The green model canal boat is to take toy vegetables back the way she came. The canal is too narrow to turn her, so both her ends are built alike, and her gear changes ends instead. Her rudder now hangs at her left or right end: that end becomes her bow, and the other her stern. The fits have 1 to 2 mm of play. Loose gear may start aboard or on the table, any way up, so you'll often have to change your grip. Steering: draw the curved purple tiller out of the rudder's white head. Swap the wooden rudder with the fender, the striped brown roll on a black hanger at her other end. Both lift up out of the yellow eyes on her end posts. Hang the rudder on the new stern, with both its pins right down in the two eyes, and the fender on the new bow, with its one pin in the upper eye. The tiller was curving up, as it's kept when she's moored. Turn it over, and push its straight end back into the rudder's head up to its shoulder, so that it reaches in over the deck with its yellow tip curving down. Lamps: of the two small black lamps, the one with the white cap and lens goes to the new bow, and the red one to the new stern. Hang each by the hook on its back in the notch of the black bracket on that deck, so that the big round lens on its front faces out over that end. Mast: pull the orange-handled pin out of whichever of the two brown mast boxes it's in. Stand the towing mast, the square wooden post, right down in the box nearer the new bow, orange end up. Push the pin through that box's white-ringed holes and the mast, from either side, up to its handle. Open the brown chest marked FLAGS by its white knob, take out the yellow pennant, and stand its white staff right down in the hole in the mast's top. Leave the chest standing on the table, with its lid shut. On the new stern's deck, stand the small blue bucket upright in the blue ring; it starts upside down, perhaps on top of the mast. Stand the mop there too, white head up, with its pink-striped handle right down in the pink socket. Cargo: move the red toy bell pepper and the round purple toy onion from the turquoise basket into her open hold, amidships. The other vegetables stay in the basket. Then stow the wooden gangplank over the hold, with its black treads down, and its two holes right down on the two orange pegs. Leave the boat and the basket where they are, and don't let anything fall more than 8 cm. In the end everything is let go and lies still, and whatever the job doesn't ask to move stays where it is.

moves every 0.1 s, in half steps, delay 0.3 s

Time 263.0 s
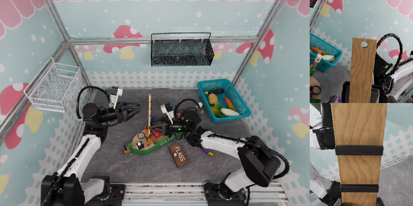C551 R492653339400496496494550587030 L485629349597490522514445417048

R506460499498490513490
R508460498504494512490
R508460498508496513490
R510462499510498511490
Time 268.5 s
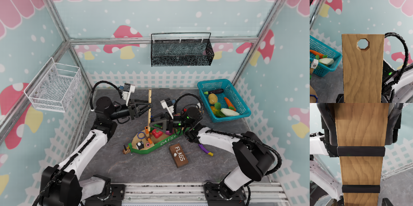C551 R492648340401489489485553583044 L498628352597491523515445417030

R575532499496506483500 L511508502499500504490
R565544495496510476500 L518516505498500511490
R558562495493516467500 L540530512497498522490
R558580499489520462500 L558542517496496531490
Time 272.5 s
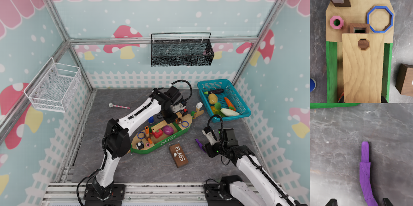C551 R574705335476585546589501545044 L524686365528595515551498414030

R502530501494504498500 L488556497493502510490
R501532503494502498500 L489560495492502509490
R500526500494502498500 L492548497493502507490
R501520498493502500500 L496536499496502507490
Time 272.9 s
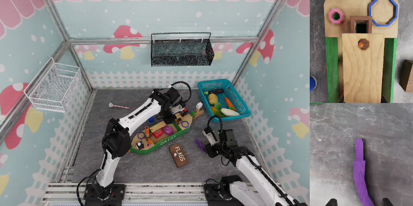C551 R575706336479586547590498544044 L523688365526596514550499413030

R499516497 L496532499496502507490
R501516496494502501500 L494532498496502507490
R499516494494502501500 L492532497493502507490
R499516494494502501500 L492532497493502507490
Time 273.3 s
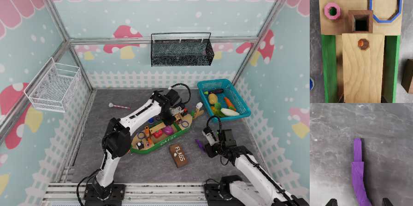C551 R575708336479586547590498544044 L522690365525596513550499413030

R500514493493502500500 L492532497493500507490
R501510496 L493524496494500506490
R499504497 L493514496
L495504497
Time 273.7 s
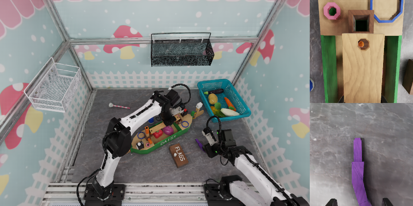C551 R575709336479586546590498544044 L522692365524596513549499413030

L497502498
L498502496
L498502496
L498500496
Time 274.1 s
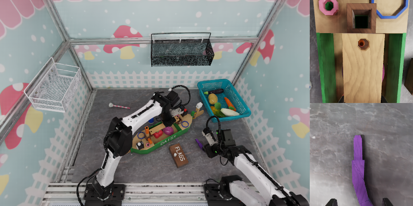C551 R575709336480587545590499543044 L522694365523597511549498413030

hold
hold
hold
hold
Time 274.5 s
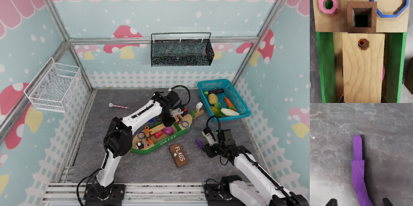C551 R575709336480587545591499543044 L522694364522597511549498413030

hold
L501504498
L501510498502498501490
L503514499
L505506503
L507498507
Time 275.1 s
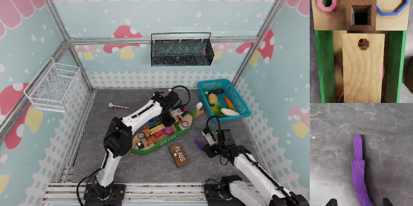C551 R575709336480587545590499543044 L521695364521597510549498413030

L506498506
L504498505
L504498505
L504498505
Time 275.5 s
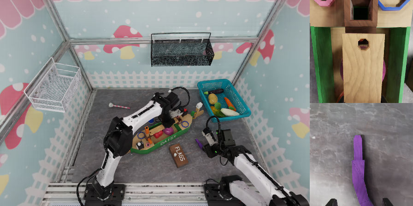C551 R575710336480587545590499543044 L521697364521597510549498413030

L503496502
L502494501
L503494499
L503492499
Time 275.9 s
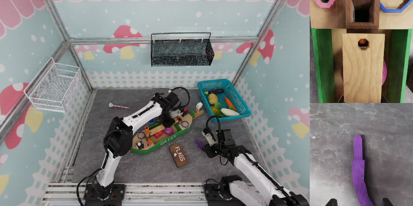C551 R575710336480587544590499543044 L521697364521597510550499413030

L503492499
L503492499
L503494499
L501500498
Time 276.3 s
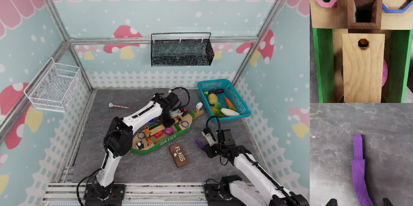C551 R575710336480587544590499543044 L521697364521597511550499414030

L500506500
L500510500
L498512499
L498512499
L500512500500502500490
L500508500
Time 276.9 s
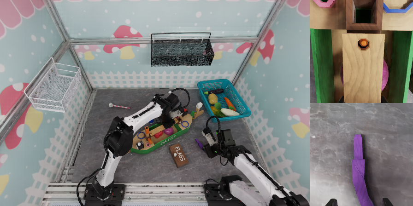C551 R575710336480587544590499543044 L521699364521597511550499414030

L500508500
L500508500
L500508500
L500508500
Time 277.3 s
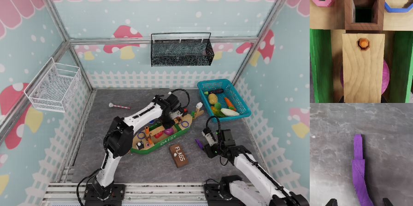C551 R575710336480587544590499543044 L521700364521597511550499414030

L500508500
L500508500
L500508500
L500508500
L498508499
L498506499
L500506500
L498506499
L498506499
R495514508504500498500 L500504500499500502516
R489528514505500496500 L500502500500500500516
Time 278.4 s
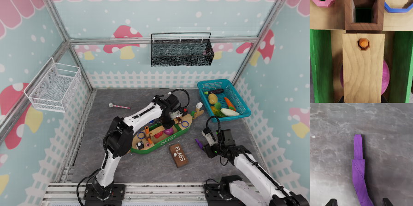C551 R575710336480587544590499543044 L521700364521597512550499414030

R486538522507500497500 L500502500500500500514
R489538528509504497500
R493528536512506500500 L503492502
R494522539513506502500 L503492502
R494520539512506503500 L499476502
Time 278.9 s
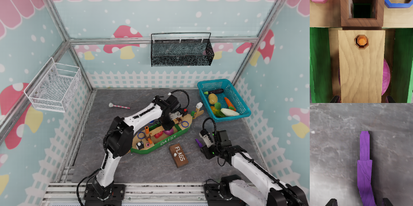C551 R573716336481589541589498545044 L521701364521597511550499413044

R493520536512504503500 L493462500
R493510529511504502500 L493462500
R495500523511504502500 L489454498
R498498513508504503500 L489450495
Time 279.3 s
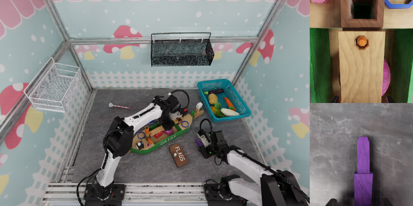C551 R572720339482589543589497545044 L521701364521597511550500413044

R500500507505504503500 L487446494
R501500506 L490446493
R502502504 L488450492
R502500504 L487448494
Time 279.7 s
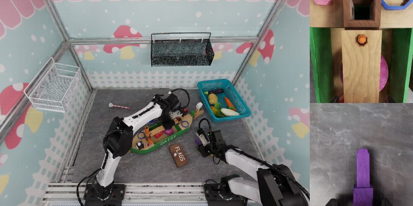C551 R571721341481587546589496545044 L521698364520597511550499413044

R502500504 L489450495
L489446495
L489444495
L489448495503498495500
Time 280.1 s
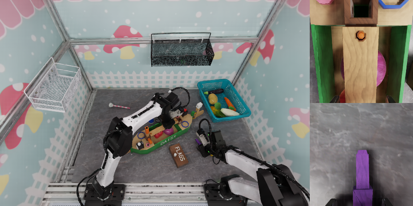C551 R571721342481586547590496544044 L520696363520598510550499413044

L491452496503498495500
L491454496503498495500
L491454499503498495500
L491454499506498494500
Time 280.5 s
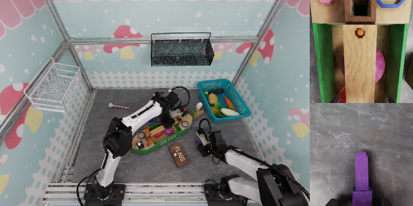C551 R571721342481586547590496544044 L520695363519598510550499413044

L493454500506498494500
L494460498503498495500
L497474498
L498492499
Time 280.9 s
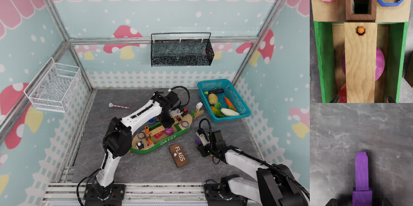C551 R571721342481586547590496544044 L519693363519598510550499413044

L499504497
L499506497
L501506498
L501506498
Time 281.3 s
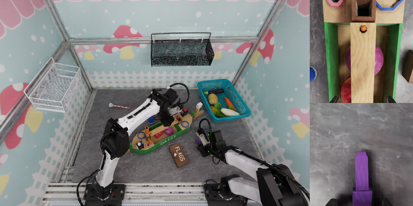C551 R571721342481586547590496544044 L519688363521597512550500413044

L501506498
L500506500
L500506500
L500506500
L500506500
L500504500
R501500498500500500460
R501500498500500500460
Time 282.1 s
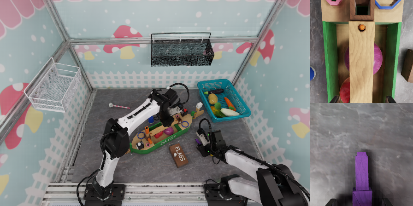C551 R571721342481586547590496544044 L519689363521597511550499413044

R501500498500500500478
R500500500500500500485
R500500500500500500485
R500500500500500500485
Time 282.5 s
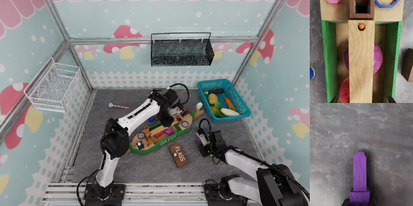C551 R571721342481586547590496543017 L518689362521597511550499413044

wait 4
R500482500 L483494515500504500521
R499466502 L464486526500506500521
R498442506502504504490 L444494545500510500511
R495420516505506508490 L436500551502514501500
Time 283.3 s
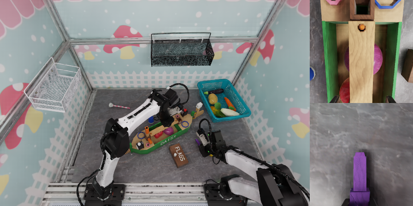C551 R571721342481586547590496543017 L518689363521597511550499413049

R492418519505508510490 L442506546502518501500
R491432518504514519490 L447520542502522501500
R486448517501520527490 L449532541500524500500
R484456518502520530490 L457538537500522500500
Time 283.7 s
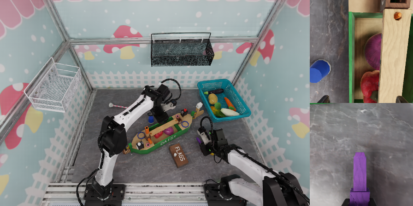C551 R571714342481585549591496542017 L509689371522597512551499414065

R479450529508522536490 L455548540500522500500
R475442539512526541490 L455558540499522502500
R478446538513522535490 L471552529497520501500
R474440547518522538490 L476556525497516501500
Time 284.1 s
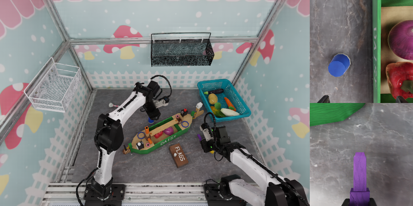C551 R570709344477583550594506533017 L498691379523596512545500411065

R472436554520526542490 L480560523498516499500
R469430559523530549490 L485564519498516499500
R468430560524532551490 L488566518497514501500
R468432560524532551490 L497558515497510501500
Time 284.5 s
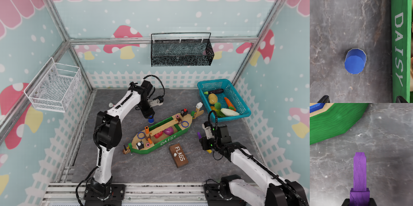C551 R569706346472580553596518522017 L492696383523597511541501409065

R468436556523532553490 L509550508498510499500
R471442552521534552490 L513536502498508499500
R469444551520532554490 L510528499498508499500
R469442551521532552490 L507522500496506499500
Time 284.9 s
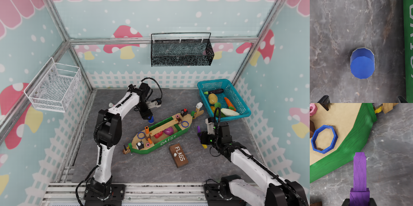C551 R566700353467568566592539506017 L490704386524597511538501407065

R472440554521534552490 L507522497496506499500
R472436554522534550490 L506522494494506501500
R474434555524536551490 L506520494494506501500
R477432554524536551490 L505518496496504499500
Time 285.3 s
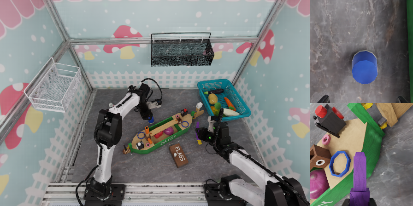C551 R563697357464559573583556495017 L490705386524596511537502407065

R481432552524536551490 L504510498
R482428553526538552490 L504500498
R483428551526538552490
R484428550526538552490
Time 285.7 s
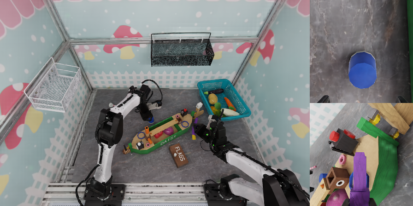C551 R559693363465548581567572486017 L490707386524597509536500407065

R486424551526538552490
R486418551527538554490
R484412554529540555490
R483406556531540556490
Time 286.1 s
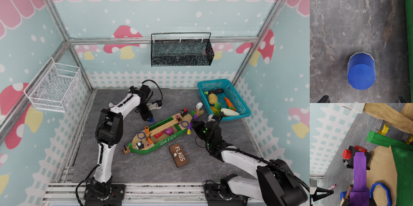C551 R556690368471538588548585478016 L491707386525597508535499406065

R484406554532538554490
R488412547530536553490
R489418543529534550490
R488426537527532546490
